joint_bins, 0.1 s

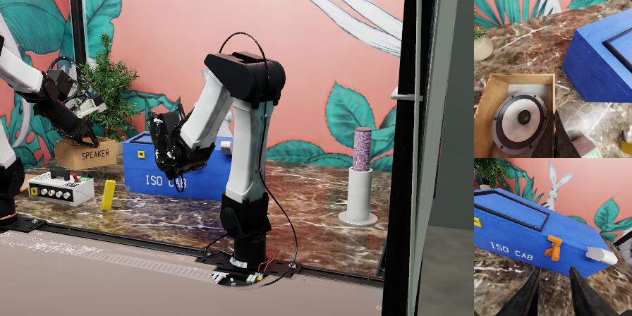R joints 65 81 28 32 55 0, 261 -64 130, 96 13 -25, 21 -91 34, 41. L joints 2 73 43 -20 24 21, 334 270 118, 61 -35 -71, -44 -89 6, 4. Camera -973 -642 518, 90 34 -27, 35 -94 0

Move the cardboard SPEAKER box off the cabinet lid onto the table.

128 129 128 131 128 126 109 128 132 122 139 128 128 0
